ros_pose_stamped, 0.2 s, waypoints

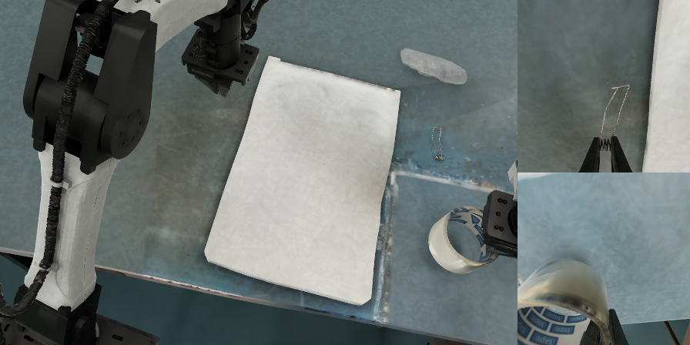R 306 -274 74, -1 0 -100, 1 -100 0, 8. L 429 185 51, 0 1 -100, -2 -100 -1, 11. Camera -2 -2 719, 42 11 -90, 33 -94 4
right_pose: {position: {x: 0.3058, y: -0.2737, z: 0.0743}, orientation: {x: -1.000, y: -0.005, z: 0.005, w: 0.001}}
right_gripper: {position: 0.0085}
left_pose: {position: {x: 0.4289, y: 0.1855, z: 0.0505}, orientation: {x: -1.000, y: 0.012, z: 0.000, w: 0.006}}
left_gripper: {position: 0.0109}

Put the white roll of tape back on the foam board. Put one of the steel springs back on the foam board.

right_pose: {position: {x: 0.2992, y: -0.2366, z: 0.0971}, orientation: {x: -1.000, y: -0.001, z: -0.006, w: -0.001}}
right_gripper: {position: 0.0032}
left_pose: {position: {x: 0.4121, y: 0.1484, z: 0.0700}, orientation: {x: -1.000, y: 0.009, z: 0.000, w: 0.001}}
left_gripper: {position: 0.0062}
